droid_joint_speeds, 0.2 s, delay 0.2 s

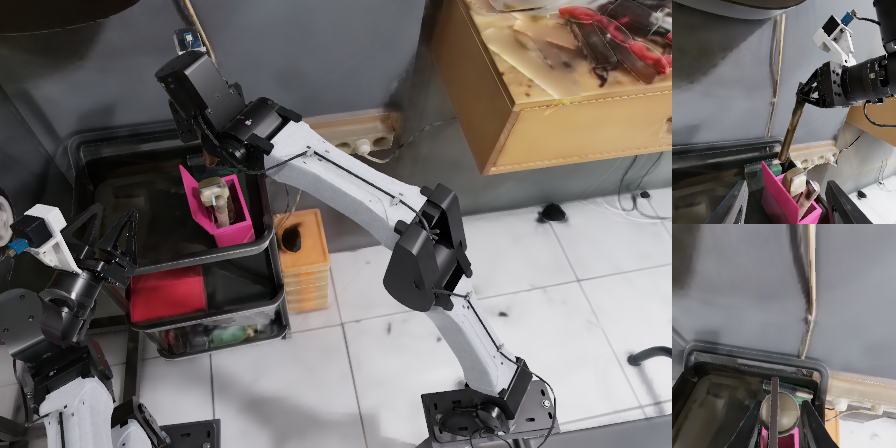R joints 49 129 132 -34 29 17, 467 144 291, 85 26 -46, 27 -96 -2, 29. L joints 27 43 11 42 49 -19, 280 269 262, 92 -38 11, -40 -90 20, 57. Camera -121 18 848, 52 -8 -85, -12 -99 2

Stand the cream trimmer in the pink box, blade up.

[0.00, 0.03, 0.05, -0.05, 0.00, 0.01, 1.00, 0.00, 0.00, 0.00, 0.00, 0.00, 0.00, 0.39]
